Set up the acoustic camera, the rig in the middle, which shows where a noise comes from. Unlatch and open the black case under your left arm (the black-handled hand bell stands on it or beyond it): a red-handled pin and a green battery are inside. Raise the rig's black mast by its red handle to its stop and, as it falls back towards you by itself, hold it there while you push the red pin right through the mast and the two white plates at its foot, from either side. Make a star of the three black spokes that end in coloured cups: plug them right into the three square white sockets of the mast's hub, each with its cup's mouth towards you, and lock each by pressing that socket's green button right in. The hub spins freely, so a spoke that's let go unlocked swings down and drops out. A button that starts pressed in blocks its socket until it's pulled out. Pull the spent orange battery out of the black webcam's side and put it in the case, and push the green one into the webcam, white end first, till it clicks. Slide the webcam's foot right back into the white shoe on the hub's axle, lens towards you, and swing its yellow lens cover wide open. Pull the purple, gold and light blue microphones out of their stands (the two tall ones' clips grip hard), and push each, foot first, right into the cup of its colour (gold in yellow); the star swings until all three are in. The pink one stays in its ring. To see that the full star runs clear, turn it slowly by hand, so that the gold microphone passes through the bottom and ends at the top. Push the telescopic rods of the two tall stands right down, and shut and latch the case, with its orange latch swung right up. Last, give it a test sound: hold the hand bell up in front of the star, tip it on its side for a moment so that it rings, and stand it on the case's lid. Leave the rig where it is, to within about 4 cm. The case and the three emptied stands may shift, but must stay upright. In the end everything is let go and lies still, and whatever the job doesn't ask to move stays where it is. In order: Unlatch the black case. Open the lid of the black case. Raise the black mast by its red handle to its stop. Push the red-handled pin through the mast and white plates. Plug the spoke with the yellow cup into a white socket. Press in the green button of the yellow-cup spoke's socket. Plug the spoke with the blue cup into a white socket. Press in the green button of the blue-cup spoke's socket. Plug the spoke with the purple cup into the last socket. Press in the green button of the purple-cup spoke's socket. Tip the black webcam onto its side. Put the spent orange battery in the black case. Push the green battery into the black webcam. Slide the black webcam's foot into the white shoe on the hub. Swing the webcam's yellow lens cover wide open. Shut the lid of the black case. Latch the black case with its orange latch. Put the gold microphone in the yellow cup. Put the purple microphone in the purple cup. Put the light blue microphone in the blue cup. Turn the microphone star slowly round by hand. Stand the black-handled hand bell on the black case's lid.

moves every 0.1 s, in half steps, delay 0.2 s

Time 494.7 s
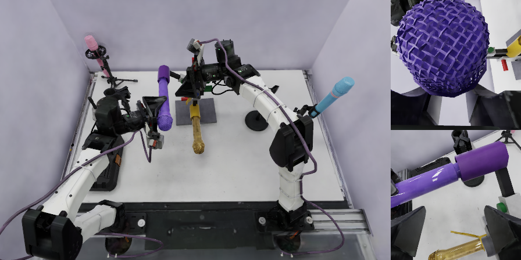C559 R486661396404525510518533592090 L478658374587516546492598481034

hold
L501496502
L501492502
L501492504
L501492504
L500492513
L500492518
L500492521
L498488525
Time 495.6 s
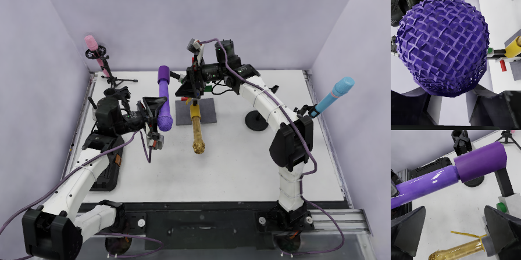C559 R486661396404525510518533592090 L478658374588517545491598480034

L498482525
L499482527
L498484523
L499486517
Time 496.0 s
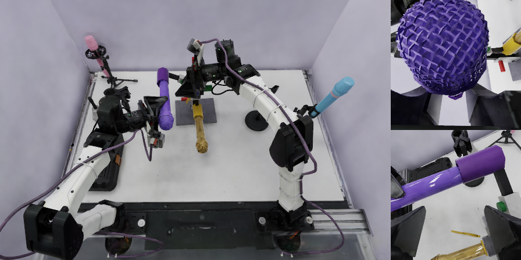C559 R486661396404525510518533592090 L478659376588517545491597479034

L497488515
L497488515
L497488515
L497488515
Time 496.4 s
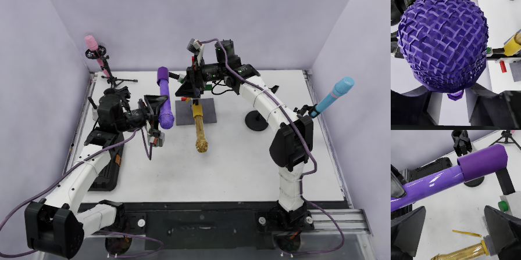C559 R486661396404525510518533592090 L479659376588517544491598479034

L496488514
L493492514503496500490
L493498511503494500490
L492500509501494502490
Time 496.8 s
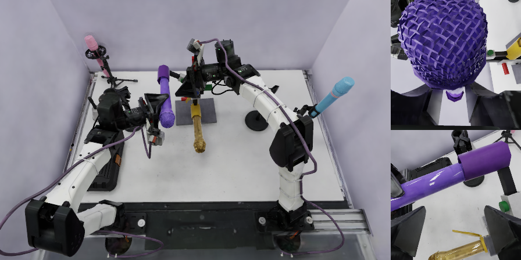C559 R486661396404525510518533592090 L479657377589516542492598481034

L494502508501494502490
L494502508501494502490
L494502508501494502490
L494502508501494502490
L495502507
L495502507
L495502507
L495502507
L495502507
L495502507
L497500500
L498498494500498500490
L498498488
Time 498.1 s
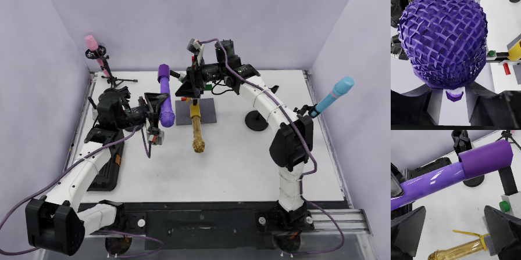C559 R486661396404525510518533592090 L479657377589516543492598481034

L500496482
L502494477
L502494472499504498490
L502494472
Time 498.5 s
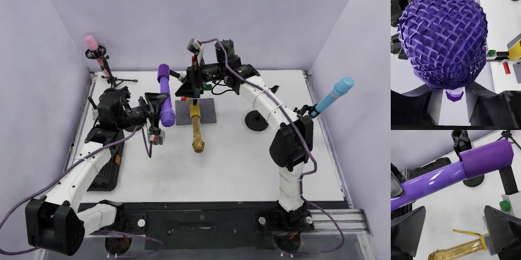C559 R486661396404525510518533592090 L479657378588516545492598481034

L508494467499510498490
L510492468500512497490
L510492468500512497490
L511490467500512497490
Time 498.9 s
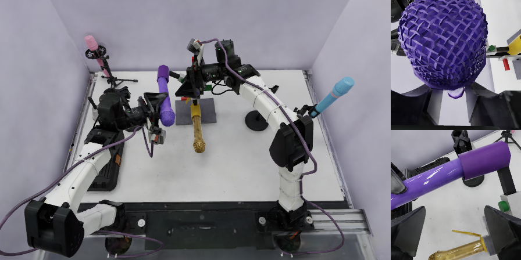C559 R486661396404525510518533592090 L478657378587517547491598480034

L511490467500512497490
L511490470500512497490
L511490475502512496490
L511494483500510497490
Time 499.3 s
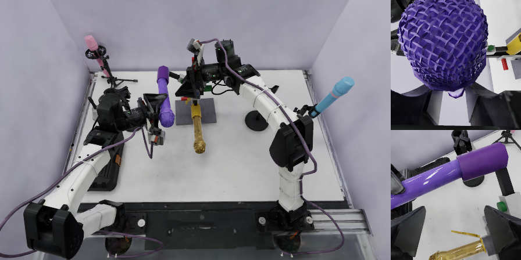C559 R486661396404525510518533592090 L478657376587517547491598480034

L511498485500510497490
L511498488500510497490
L509500492499508498490
L508500494499506498490
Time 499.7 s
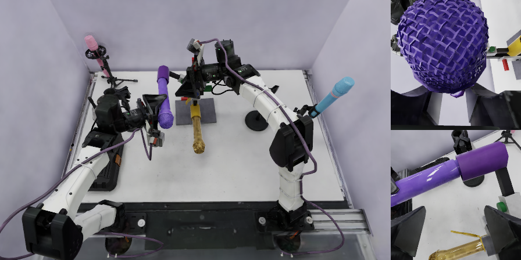C559 R486661396404525510518533592090 L478656375588516546492598481034

L506502498
hold
hold
hold
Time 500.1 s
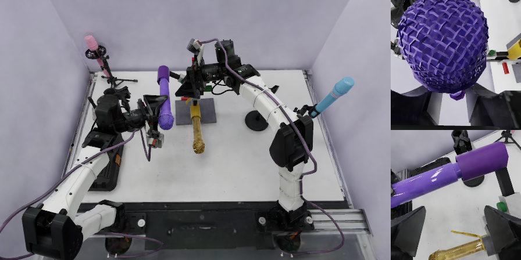C559 R486661396404525510518533592090 L479656374589516543492598481034

L500502503
L500504503
L500504503
L500504503
L500504503
L500504503
L494504505
L491506508
L492506506
L494502502
L496500501
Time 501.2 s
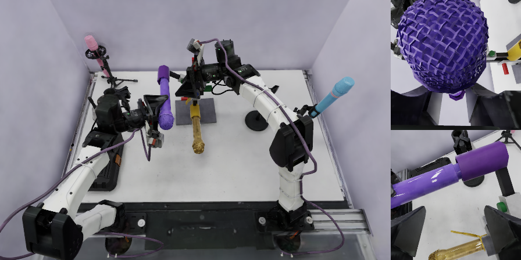C559 R486661396404525510518533592090 L479656375589516543492598481034

hold
L496502508
L496502514
L496502517
L497500518
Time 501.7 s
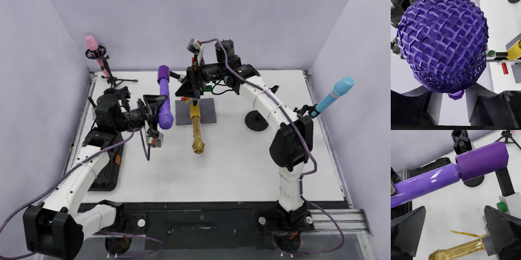C559 R486661396404525510518533592090 L479657375589516543492598480034

L497496518
L497496521
L497498518
L499496514
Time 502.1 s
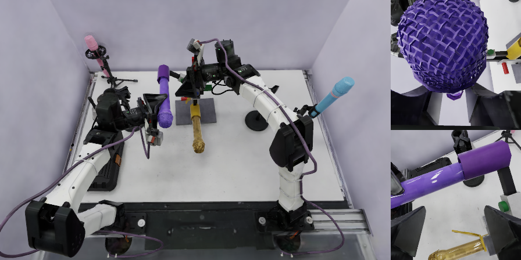C559 R486661396404525510518533592090 L478657377589515543493598481034

L498496513
L496496514
L496496514
L496496514
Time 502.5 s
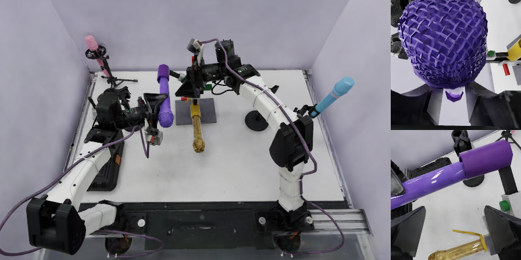C559 R486661396404525510518533592090 L479658377590515541493598481034

L495498512
L495502510
L493504511498494501490
L494506508498494501490
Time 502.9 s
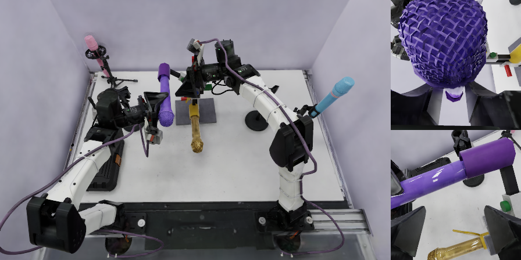C559 R486661396404525510518533592090 L479656377591514540493598482034

L494506508498494501490
L494506508
L494506508
L494504508
L494504508
L494504508
L494504508
L496502501
L498500494500498500490
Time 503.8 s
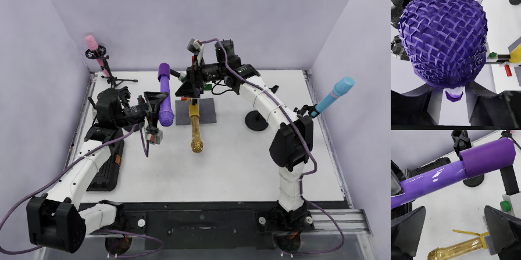C559 R486661396404525510518533592090 L479656378590515540492598482034

L500496487
L504492481
L505490475502504499490
L508488469
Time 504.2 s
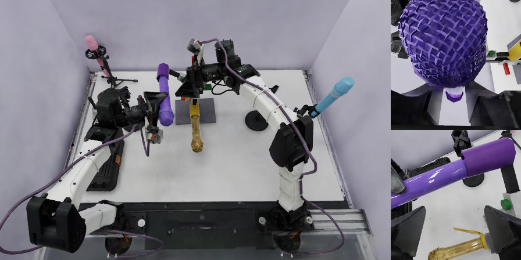C559 R486661396404525510518533592090 L478657378589516542492598480034

L507486471503506497490
L510484471505508496490
L510482471506510495490
L517478465506516495490
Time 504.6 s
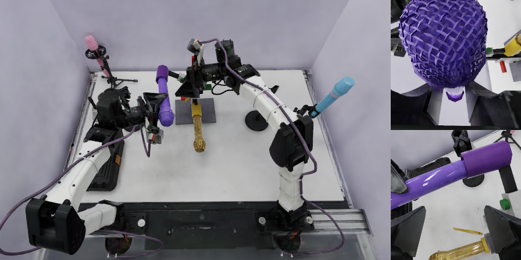C559 R486661396404525510518533592090 L477658379587518546491597478034

L517478465508516494490
L517476465508516494490
L517476465508516494490
L517476467508516494490
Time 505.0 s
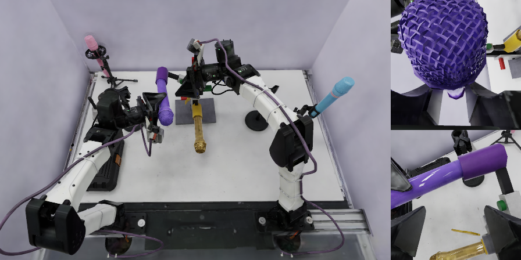C559 R486661396404525510518533592090 L477659379587519546491597477034

L516480476507514496490
L514486483505512496490
L511496491502510499490
L508500494500508500490
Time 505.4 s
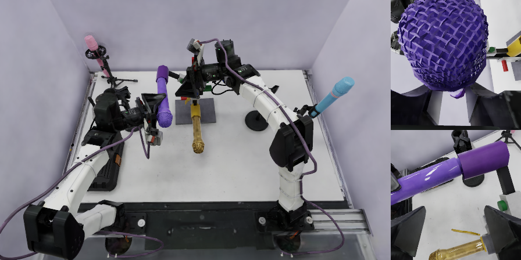C559 R486661396404525510518533592090 L477656376588515544493598481034

L506504495
L504506499
L501506502
L500506503
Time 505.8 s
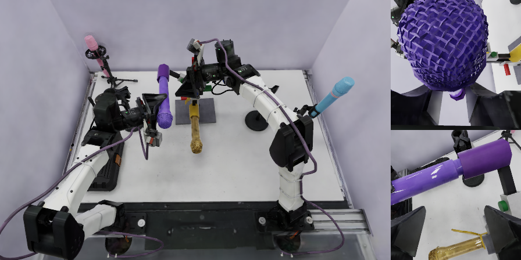C559 R486661396404525510518533592090 L478655375590514541493598482034

L500506503
L500506503
L500506503
L500504503
L500504503
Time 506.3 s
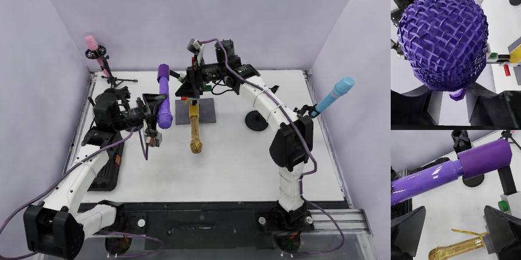C559 R486661396404525510518533592090 L479655375590514541493598482034

hold
hold
L498496501
L498496501
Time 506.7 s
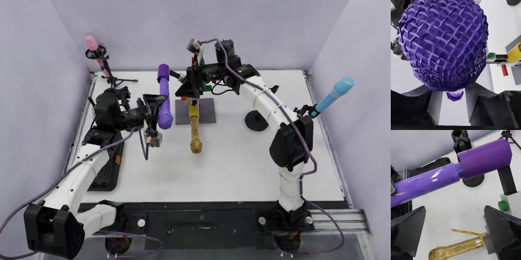C559 R486661396404525510518533592090 L479656375590515541492598480034

L491496502502504499490
L484498506504512499490
L487498503503512500490
L490496501503510500490
L499492493504508499490
L501490492504506499490
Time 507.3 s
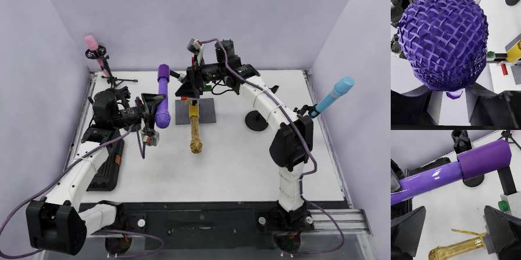C559 R486661396404525510518533592090 L477657376591516538491598481033

L498492501
L498494510
L498494513
L497496518
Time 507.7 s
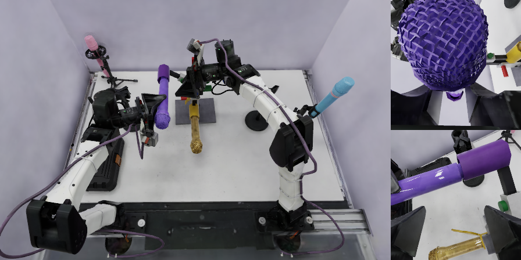C559 R486661396404525510518533592090 L477657376592515536491598482033

L497496518
L497498521
L497500518
L496502514
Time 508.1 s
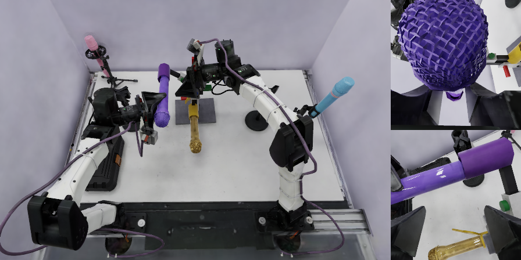C559 R486661396404525510518533592090 L477657378592515535491598482033

L496502511
L496504511
L496504511
L496504511
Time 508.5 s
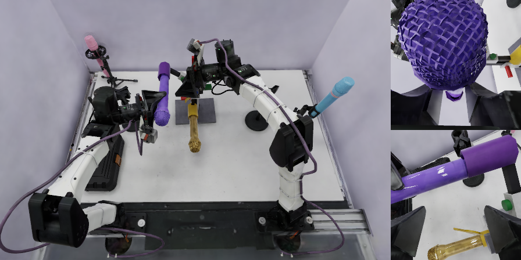C559 R486661396404525510518533592090 L477656378593514534491598483033

L496504511
L495506510
L494506508
L495506507497494500490
L495506507496494501490
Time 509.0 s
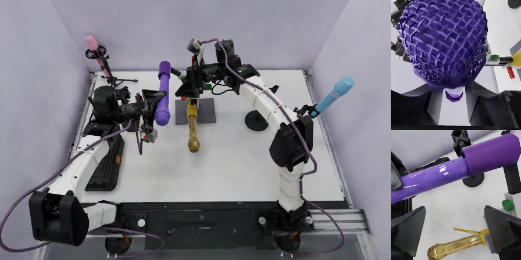C559 R486661396404525510518533592090 L478656378593514534491598484033

L495506507
L495506507
L497506505
L497506505
L497506505
L497506505
L497506505
L497506505
L497506505
L497504500497496500490
L499500493
L499500490498498501490
L500498484
L502494477501502502490
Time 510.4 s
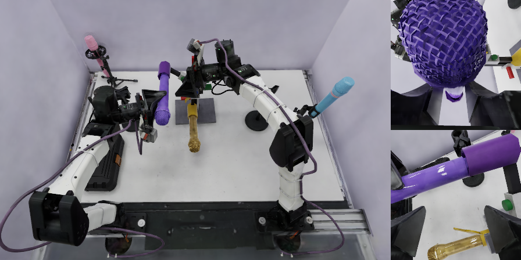C559 R486661396404525510518533592090 L477656378593514534492598483033

L504490473
L505488475504504499490
L506486476507506499490
L509484477509508498490
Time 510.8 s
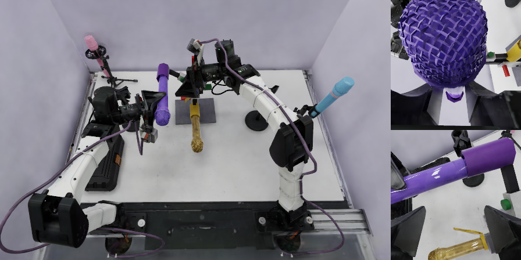C559 R486661396404525510518533592090 L477657378592516536491598480033

L509484477509508498490
L509484477509508498490
L509484477509508498490
L509486477509508498490
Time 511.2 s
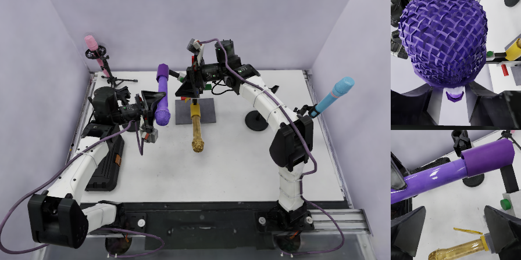C559 R486661396404525510518533592090 L477657378592516537491597480033

L509484477509512498490
L507484481509510498490
L508486485507510496490
L511490488506510498490
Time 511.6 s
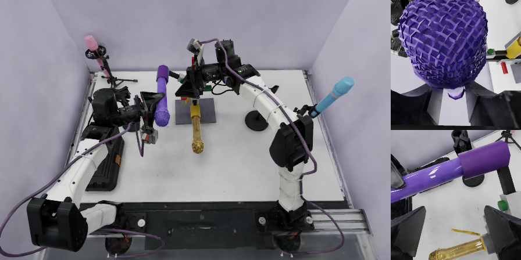C559 R486661396404525510518533592090 L476656377591516538491598481033

L508496491503508497490
L505500496
hold
L500504500
